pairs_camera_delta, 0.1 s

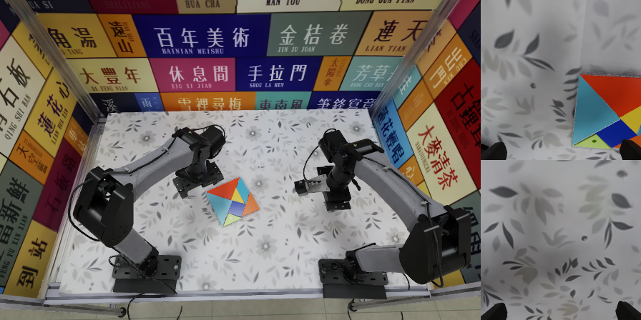R 268 111 854, -1 51 86, -6 -86 51, 92. L -128 89 877, -4 53 85, 87 -40 29, 91. Camera 906, 1 -51 -86

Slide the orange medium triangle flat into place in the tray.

R: position x=+0 y=+0 z=+0 | L: position x=-23 y=+3 z=-7 rotation rx=+0.1 ry=+2.0 rz=+1.3 grip=+1
